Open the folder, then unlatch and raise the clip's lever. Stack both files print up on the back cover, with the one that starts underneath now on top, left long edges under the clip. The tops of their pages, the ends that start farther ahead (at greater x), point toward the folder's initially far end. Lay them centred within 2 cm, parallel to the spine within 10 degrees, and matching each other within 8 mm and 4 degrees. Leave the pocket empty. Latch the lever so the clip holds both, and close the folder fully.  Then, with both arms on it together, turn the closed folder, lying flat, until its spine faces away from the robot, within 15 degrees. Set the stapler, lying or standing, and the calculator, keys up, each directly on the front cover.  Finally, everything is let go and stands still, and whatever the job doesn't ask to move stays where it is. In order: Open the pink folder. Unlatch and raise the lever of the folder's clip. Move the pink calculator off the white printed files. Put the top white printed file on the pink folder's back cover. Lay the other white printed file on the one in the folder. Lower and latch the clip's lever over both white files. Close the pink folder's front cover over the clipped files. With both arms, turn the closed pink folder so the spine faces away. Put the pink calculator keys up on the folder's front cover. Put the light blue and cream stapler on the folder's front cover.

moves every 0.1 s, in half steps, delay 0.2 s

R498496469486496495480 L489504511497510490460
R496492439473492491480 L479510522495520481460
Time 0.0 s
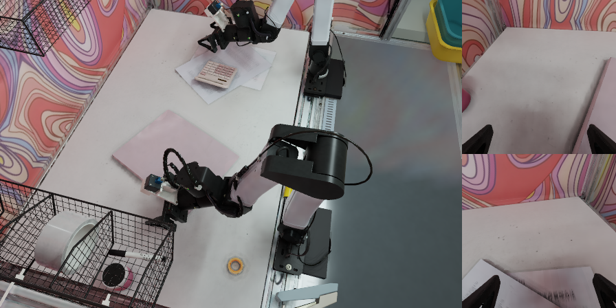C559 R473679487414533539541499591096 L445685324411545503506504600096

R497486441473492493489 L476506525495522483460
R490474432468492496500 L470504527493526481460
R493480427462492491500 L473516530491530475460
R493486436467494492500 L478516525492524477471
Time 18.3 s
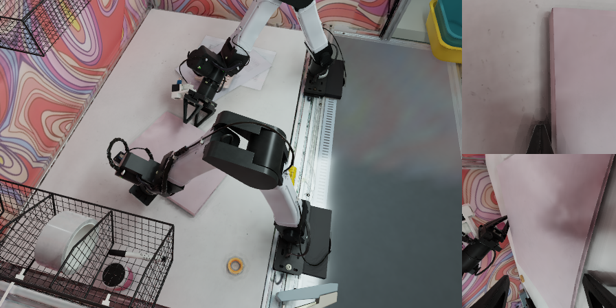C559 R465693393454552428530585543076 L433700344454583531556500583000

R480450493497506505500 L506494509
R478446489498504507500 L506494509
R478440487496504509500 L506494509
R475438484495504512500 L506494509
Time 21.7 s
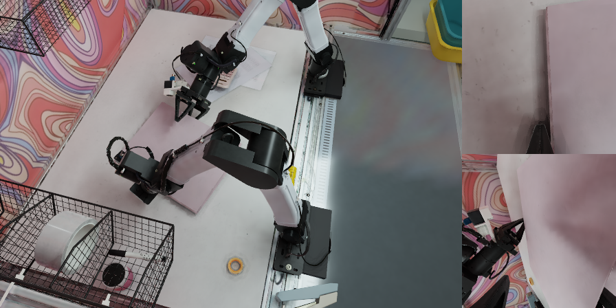C559 R460684389452551428529586542076 L434700345456584531557499582000

R501480498501500498460 L523432471
R497470497499500498463 L527424462500498508500
R493466496500500500472 L535430453498498509500
R491470496499500498491 L537444446498496507500
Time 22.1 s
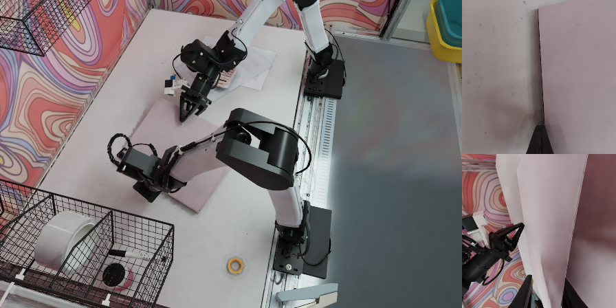C559 R461683389453551428529586542019 L438694345459585533558496581000

R503512505507504486500 L539446444500488508500
R501502504505502488500 L541446443505480509500
R499496502505502488500 L539452446505476511500
R499488502503504489496 L539448444507468512500
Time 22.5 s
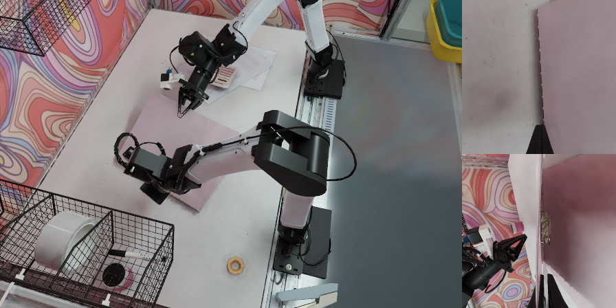C559 R459676388452548427525588541005 L447686339458585534557495582000

R500482500504502491496 L541448443509462512500
R500480500502504491496 L537454445509462510500
R512484507500500494496 L536454441511458510500
R525488514501498496496 L539456436511456510500
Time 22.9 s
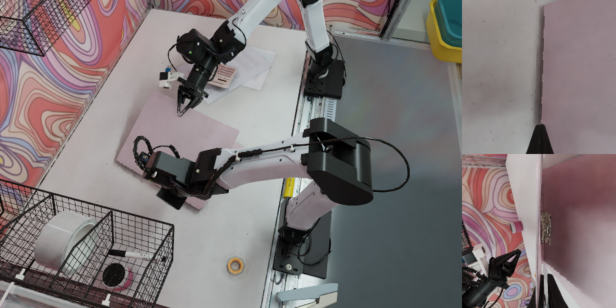C559 R459674388454550427527586543005 L457679334453582533547492588000

R529490517 L537464436508458508500
R540494516499494496496 L541462435508458508500
R541496520497492497496 L542462433508456508500
R538496519497490497496 L541468435506458507500
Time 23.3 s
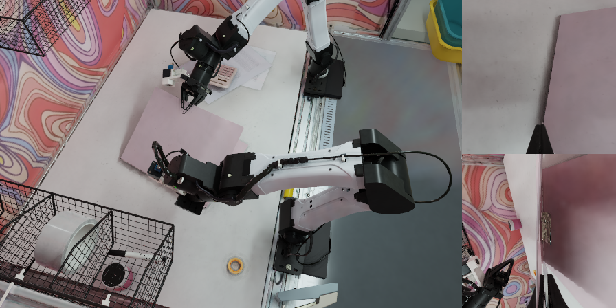C559 R463673389455552428528585544005 L466672328446578531532485593000

R540496518496488499496 L543466435506458507500
R543494515496488499496 L546466432507456504500
R543496513495488497496 L542470433507458504500
R543494513495488497496 L544468432507458504500
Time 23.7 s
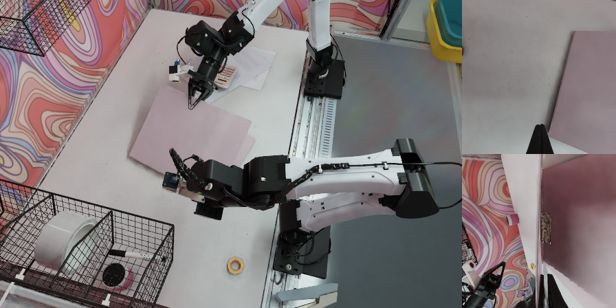C559 R468673393457553426527585545005 L474666321439575526517480597000

R540494512496488499496 L543468437509462504500
R543498513497488497496 L540464442509464504500
R533500506497490497496 L522464459506476507500
R528500505497492497496 L512460466503482510500
